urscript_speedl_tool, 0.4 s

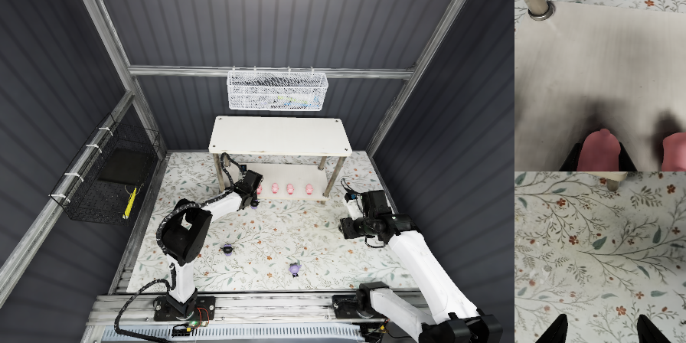R 339 742 354, -10 91 41, 97 0 22, 58. L -50 807 559, -7 72 69, 100 1 10, 29. Camera 885, 1 77 64, 100 -1 0

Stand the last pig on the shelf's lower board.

speedl(in_tool([0.000, 0.000, 0.000, 0.00, 0.00, 0.00]), a=5) # right
rq_move(96) # right
speedl(in_tool([0.000, 0.001, 0.001, 0.00, 0.01, -0.01]), a=5) # left
rq_move(196) # left
